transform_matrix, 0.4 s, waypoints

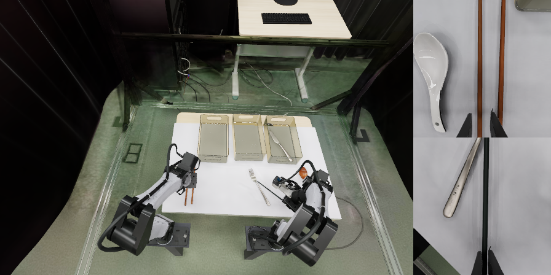R 160 -287 40, 18 23 -96, 77 -64 -1, 6. L 230 154 45, 32 -2 -95, -1 -100 2, 17. Camera -154 48 981, 56 2 -83, 4 -100 0
right matrix: 0.616 0.767 0.178 0.160 0.733 -0.641 0.228 -0.287 0.289 -0.010 -0.957 0.040; gripper: 0.006
left matrix: 0.946 -0.007 0.325 0.230 -0.001 -1.000 -0.019 0.154 0.325 0.017 -0.946 0.045; gripper: 0.017

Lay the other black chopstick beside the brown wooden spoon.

right matrix: 0.613 0.767 0.188 0.168 0.735 -0.641 0.220 -0.292 0.290 0.003 -0.957 0.058; gripper: 0.000
left matrix: 0.949 -0.007 0.316 0.235 -0.002 -1.000 -0.015 0.153 0.316 0.013 -0.949 0.087
